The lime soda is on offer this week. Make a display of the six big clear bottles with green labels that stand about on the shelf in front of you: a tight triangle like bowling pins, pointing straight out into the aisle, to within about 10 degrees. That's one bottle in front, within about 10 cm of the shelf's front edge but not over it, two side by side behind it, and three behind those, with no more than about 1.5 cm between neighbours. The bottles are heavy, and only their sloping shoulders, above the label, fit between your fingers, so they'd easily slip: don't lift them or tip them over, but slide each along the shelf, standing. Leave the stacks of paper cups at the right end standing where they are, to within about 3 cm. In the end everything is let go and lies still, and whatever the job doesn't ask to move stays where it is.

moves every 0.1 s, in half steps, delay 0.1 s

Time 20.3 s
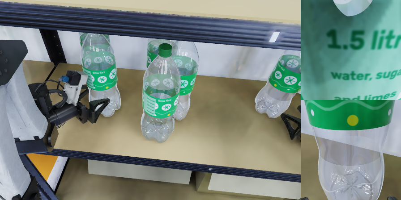C546 R615626360456506590590502544076 L465621369568512572573498431085

L593500449499554492500
L589500451498552494500
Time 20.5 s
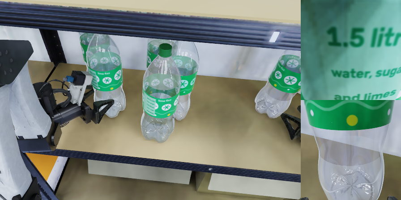C546 R615626360456506590590502543076 L469621368573511568569498427085

L585500454500550494500
L583498454500548494500
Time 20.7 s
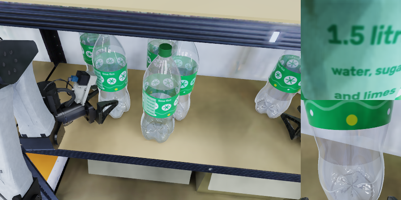C546 R615626360456506590590503543076 L473621368576511564565498424085

L579500454500546494500
L577500456500546494500
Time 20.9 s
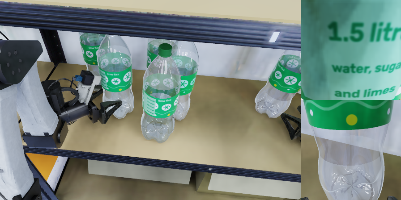C546 R615626360456506590590503543076 L476621368579510561561498421085

L575500458500544494500
L573500459498544494500
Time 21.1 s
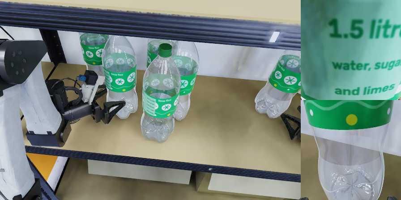C546 R615626360456506590590503543076 L479621368581509557558498418085

L571500461498542494500
L569500461500540494500
